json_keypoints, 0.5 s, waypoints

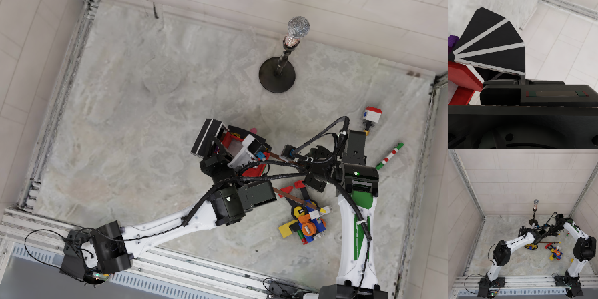R 370 -187 155, 9 48 -87, -98 18 0, 10. L 368 47 233, 80 48 -36, 9 49 86, 4. Camera 236 -15 1139, 13 3 -99, 24 -97 0
{"right": {"points": [359.5, -245.3, 259.7, 385.1, -189.9, 155.3, 355.7, -184.5, 155.2]}, "left": {"points": [271.4, -9.7, 275.6, 368.9, 53.1, 242.7, 366.7, 41.5, 222.3]}}

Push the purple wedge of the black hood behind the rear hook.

{"right": {"points": [359.4, -245.2, 259.8, 380.2, -189.0, 155.3, 360.6, -185.4, 155.2]}, "left": {"points": [270.2, -13.9, 258.8, 367.6, 47.9, 224.1, 365.7, 37.9, 206.9]}}
